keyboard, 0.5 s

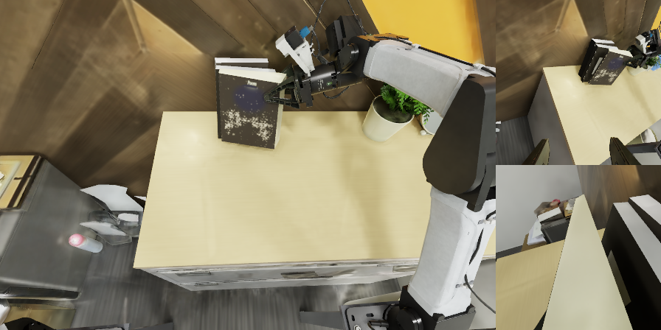R 64 379 425, -93 36 -1, 8 24 97, 40. L -358 213 197, 54 47 70, 83 -44 -34, 52. Camera 558, 3 85 52, 100 -4 0

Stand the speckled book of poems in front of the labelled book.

R> a1 f16 w7 x40 L> x1
